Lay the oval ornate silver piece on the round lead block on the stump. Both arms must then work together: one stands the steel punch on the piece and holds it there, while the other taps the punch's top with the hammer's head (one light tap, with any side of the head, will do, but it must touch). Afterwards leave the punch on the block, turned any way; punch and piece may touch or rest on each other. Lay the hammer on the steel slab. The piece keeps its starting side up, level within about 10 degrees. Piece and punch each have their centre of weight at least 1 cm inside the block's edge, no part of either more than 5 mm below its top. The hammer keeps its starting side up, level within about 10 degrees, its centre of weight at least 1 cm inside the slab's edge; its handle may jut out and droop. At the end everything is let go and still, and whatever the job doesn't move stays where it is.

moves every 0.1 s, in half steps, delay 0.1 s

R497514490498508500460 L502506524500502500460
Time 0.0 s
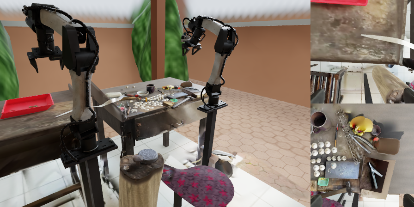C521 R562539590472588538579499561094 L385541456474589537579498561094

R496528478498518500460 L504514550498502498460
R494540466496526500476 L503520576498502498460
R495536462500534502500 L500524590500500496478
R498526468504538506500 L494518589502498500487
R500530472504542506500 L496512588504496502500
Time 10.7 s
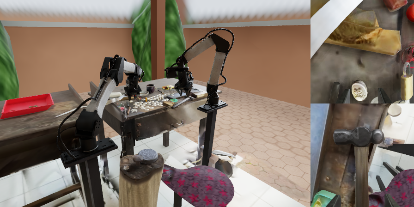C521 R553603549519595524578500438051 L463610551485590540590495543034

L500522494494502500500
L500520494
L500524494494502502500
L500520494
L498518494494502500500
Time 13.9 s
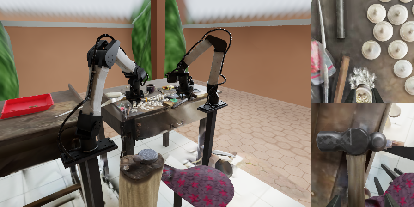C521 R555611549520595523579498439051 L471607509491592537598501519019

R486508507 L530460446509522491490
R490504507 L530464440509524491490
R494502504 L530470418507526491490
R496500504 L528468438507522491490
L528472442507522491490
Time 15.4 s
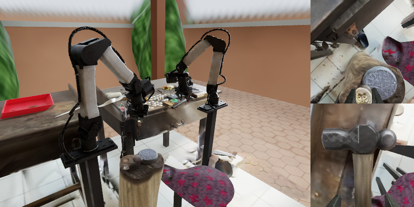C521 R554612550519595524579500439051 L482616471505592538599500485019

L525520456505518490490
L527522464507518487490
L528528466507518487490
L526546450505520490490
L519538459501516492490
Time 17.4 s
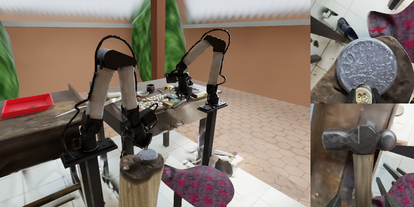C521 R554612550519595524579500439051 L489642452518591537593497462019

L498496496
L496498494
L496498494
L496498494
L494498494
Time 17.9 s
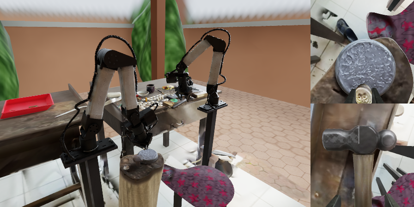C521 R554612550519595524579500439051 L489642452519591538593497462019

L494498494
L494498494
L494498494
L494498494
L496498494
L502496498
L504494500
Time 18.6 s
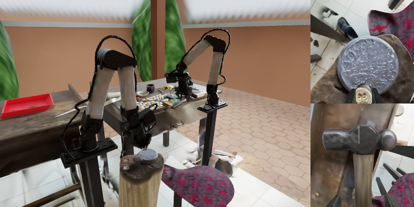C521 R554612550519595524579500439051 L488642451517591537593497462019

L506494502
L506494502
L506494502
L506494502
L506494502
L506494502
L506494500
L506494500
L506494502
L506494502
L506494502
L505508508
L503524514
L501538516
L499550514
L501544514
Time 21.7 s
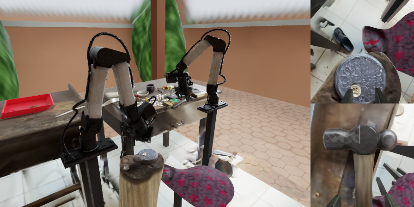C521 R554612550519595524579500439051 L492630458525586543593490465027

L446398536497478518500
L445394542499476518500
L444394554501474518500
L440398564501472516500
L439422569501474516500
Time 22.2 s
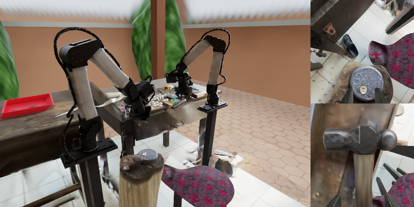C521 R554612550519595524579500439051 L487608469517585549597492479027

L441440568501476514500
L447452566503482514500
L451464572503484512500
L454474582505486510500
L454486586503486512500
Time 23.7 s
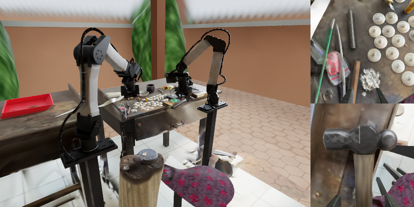C521 R554612550519595524579500439051 L465597516494581558599496515027

L468506591508492503500
L472512580506494504500
L475512570506494504500
L480506556506496504500
L485508547506498504500
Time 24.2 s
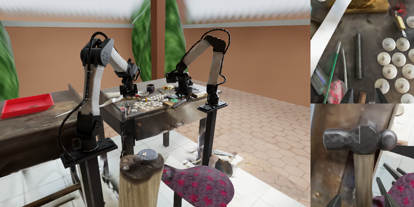C521 R554612550519595524579500439051 L461599527491580559598496520027

L485508543506500504500
L487512541504500504500
L485512539
L487512537
L489510537504500504500
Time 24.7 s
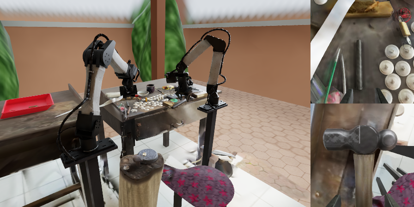C521 R554612550519595524579500439051 L460602530490580559598497521027

L489512537
L488508535
L488504531
L488500527
L490500525
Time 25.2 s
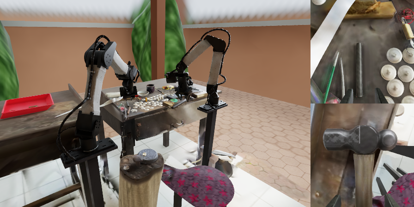C521 R554612550519595524579500439051 L460603532490580559598497521027

L490500525
L490500525
L490500523
L490500523
L490502523
L490502523
L490502523
L490502523
L490502523
L491500519
L493500517
L495500516
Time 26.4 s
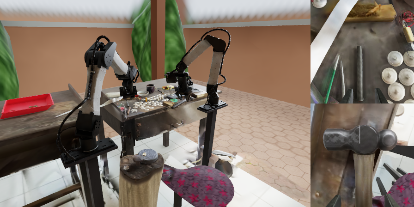C521 R554612550519595524579500439051 L459603533490579560598497521027

L495500516
L495500514
L495500514
L495500514
L495500514
L495500514
L495500514
L495500512
L494500506
L496500504
hold
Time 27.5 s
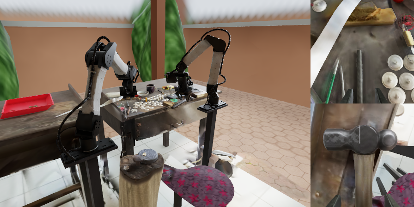C521 R554612550519595524579500439051 L459603535489579560598497521027

hold
L496502506
L495504510
L493506513
L493506513
L495506512
L497506512502498500500
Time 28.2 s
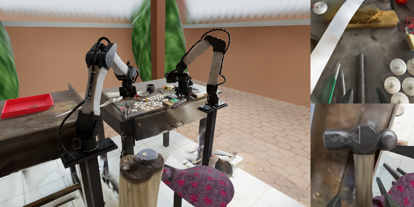C521 R554612550519595524579500439051 L457604537489579561598498521027

L497506512
L495506512
L495506512
L493504513
L495504512
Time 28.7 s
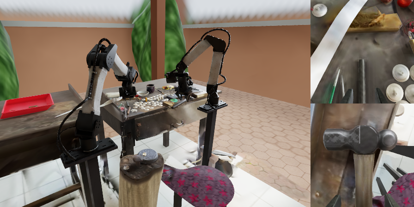C521 R554612550519595524579500439051 L457606539488578561597498522027

L495506512500498500500
L497510508
L498516502496500500500
L500518498
L500520496
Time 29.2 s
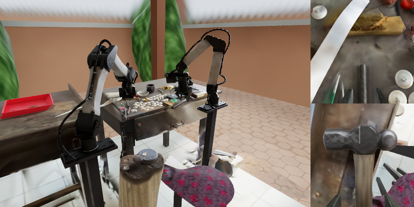C521 R554612550519595524579500439051 L456607541488579561597498523027

L500520496494500500500
L500518494
L500522494
L497522492494500500500
L497522492494500500500
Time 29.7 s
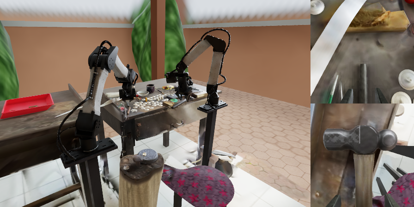C521 R554612550519595524579500439051 L456610541487579559597499523027

L497526492492500501500
L499526492492500501500
L499524492494500500500
L499522490494500500500
L499522490494500500500
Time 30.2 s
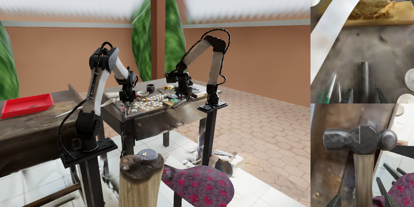C521 R554612550519595524579500439051 L456613540487581557597500523027

L499524490494500500500
L499528488492500501500
L499534486490500503500
L499538484490500503500
L497544482488500503500
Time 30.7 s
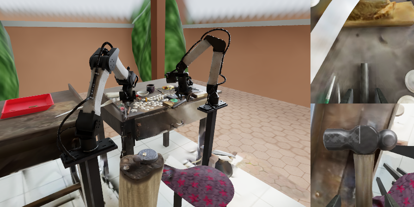C521 R554612550519595524579500439051 L456613541487580558597500523027

L500500500500500500500
L500500500
hold
hold
R500500500500500500460 L500504498498500500473
R500500500500500500460 L500504496498500500473
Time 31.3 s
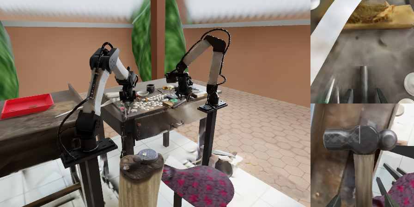C521 R554612550519595524579500439031 L456613542486580559597500523010

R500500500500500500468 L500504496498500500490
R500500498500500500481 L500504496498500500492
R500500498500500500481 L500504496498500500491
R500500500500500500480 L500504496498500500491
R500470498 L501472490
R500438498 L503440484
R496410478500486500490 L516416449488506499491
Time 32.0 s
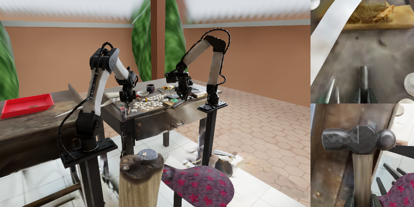C521 R553610550519595524579500439020 L456613541486580558597500523009

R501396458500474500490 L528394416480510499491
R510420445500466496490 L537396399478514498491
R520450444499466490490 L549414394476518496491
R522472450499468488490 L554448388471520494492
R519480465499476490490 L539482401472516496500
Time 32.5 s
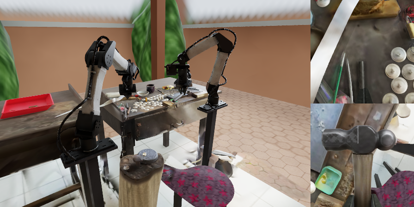C521 R550598542512595527589502454020 L460599529489586550598503517000

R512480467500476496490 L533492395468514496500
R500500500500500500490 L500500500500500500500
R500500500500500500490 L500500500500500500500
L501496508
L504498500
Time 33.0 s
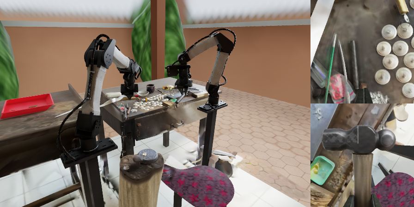C521 R550598540512595528591501458020 L462600524491589545599503514000

L504498498
L498502506508498499522
L491506513516494499522
L483512517524492498516
L475518516526488498500
L477504514524488498500
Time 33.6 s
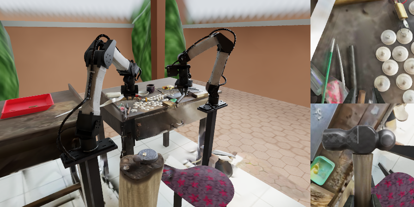C521 R550598540512595528591501458020 L461604526491586550599502515021

L481490521524490498500
L486486523522490496500
L485492517520490497500
L485498509514492497500
L486504505510492499500
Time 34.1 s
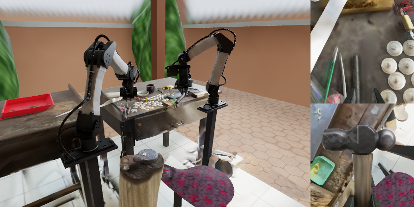C521 R550598540512595528591501458020 L460604530490580559598499518021

L488506505506494500500
L490514503504494500500
L488520499502494500500
L490522497
L489518493
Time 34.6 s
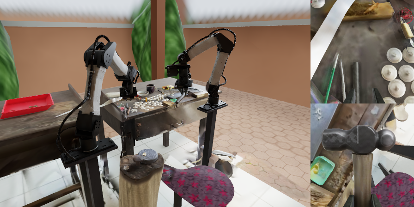C521 R550598540512595528591501458020 L459604532490578561598498519021

L489516491
L489516489
L489516489
L489516489
L489516489
L489516489
L489516489
L489516489
L489516489
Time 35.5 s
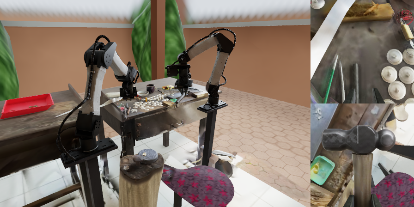C521 R550598540512595528591501459020 L459604533490578562598498519021

L491514489
L493508492
L498502498
hold
hold
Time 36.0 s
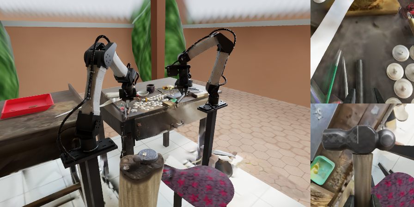C521 R550598540512595528591501459020 L458606531488579561598499520021

L498504500
L498508502
L496512502498498498500
L496516502
L498516502496498500500
L500512504
L502510504498500500500
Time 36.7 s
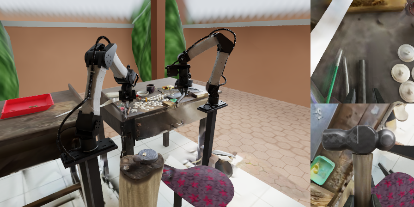C521 R550598540512595528591501459020 L457610531487580559598500521021

L502510504498500500500
L502504504
L502504504498500498500
L502506504
L502504504
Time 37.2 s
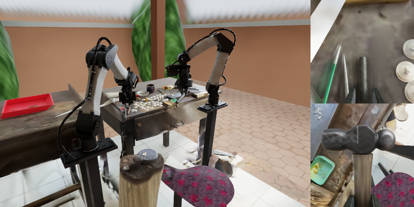C521 R550598540512595528591501459020 L457612531487581557598501521021

L502506504498500498500
L504508504
L504510502498500500500
L504512502
L502516498494500500500
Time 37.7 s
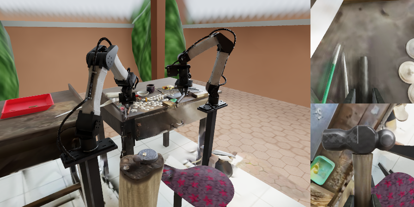C521 R550598540512595528591501459020 L457613531487581557598501521021

L500500500500500500500
L500500500
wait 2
L500504500
L500508500
L500506500500500500479
L500506498500500500479
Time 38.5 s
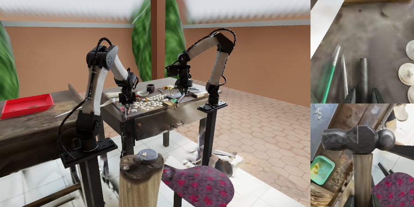C521 R550598540512595528591501459020 L457613531487580558598501521009

L500506498498500500491
L500506496498500500492
L500506496498500500492
L500506496
L500506496
L500500496
L500494496
L500488496
L500484496
L500478496
L500472496
L500472496
L500472496
L500472496
L500472498
L500472498
L500474498
L500474500
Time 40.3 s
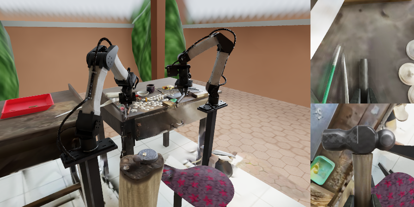C521 R550598540512595528591501459020 L457613531486581557598501521009

L500472500
L500474500
L500474500
L500472500
L502472500
L500474500
L500474500
L500474500
L500474500
L500474500
L502474500
L502474502
L503476508
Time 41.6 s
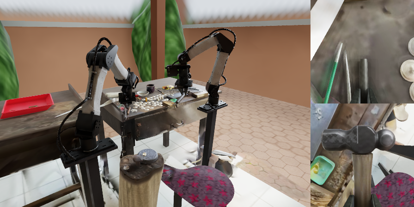C521 R550598540512595528591501459020 L456613529486583555598503521009

L505476512508500497491
L505476514508500497491
L505476514508500497491
L505476514508500497491
L505476514508500497491
